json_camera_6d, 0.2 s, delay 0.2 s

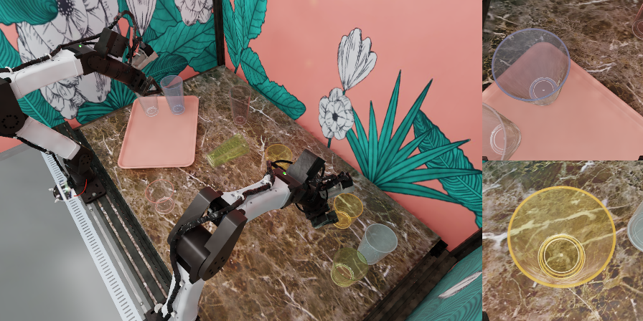R 242 127 876, 69 35 63, 18 76 -62, 91. L -307 -258 1071, 52 12 85, 69 53 -50, 90. Camera 873, 0 -63 -78
{"right": {"position": [0.242, 0.127, 0.876], "rotation": [0.699, -0.544, -0.464, 0.180, 0.762, -0.622], "gripper": 0.091}, "left": {"position": [-0.307, -0.258, 1.071], "rotation": [0.507, -0.840, -0.193, 0.687, 0.529, -0.498], "gripper": 0.090}}

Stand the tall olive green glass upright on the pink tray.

{"right": {"position": [0.242, 0.127, 0.876], "rotation": [0.699, -0.543, -0.466, 0.179, 0.763, -0.621], "gripper": 0.092}, "left": {"position": [-0.194, -0.182, 1.041], "rotation": [0.651, -0.759, -0.014, 0.607, 0.531, -0.591], "gripper": 0.092}}
